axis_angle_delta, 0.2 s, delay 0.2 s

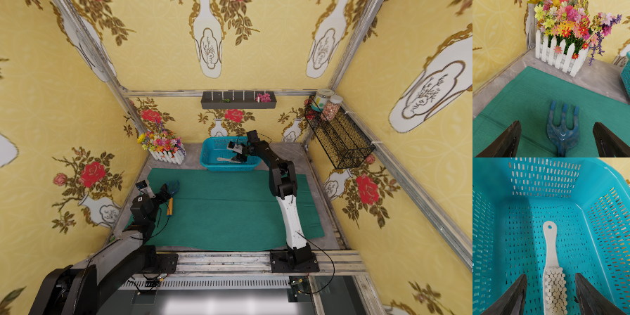R 554 -42 91, 26 73 -63, 96 -16 21, 50. L 304 346 130, 92 24 -31, 30 -94 16, 80. Camera -60 -61 805, 64 0 -77, -1 -100 -1

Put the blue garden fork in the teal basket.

right position: -2.7 -4.5 6.9; rotation: 0.01 0.04 -1.00 9.5; gripper: 5.6
left position: -1.7 -1.3 -2.5; rotation: 0.09 0.98 -0.16 17.2; gripper: 6.9
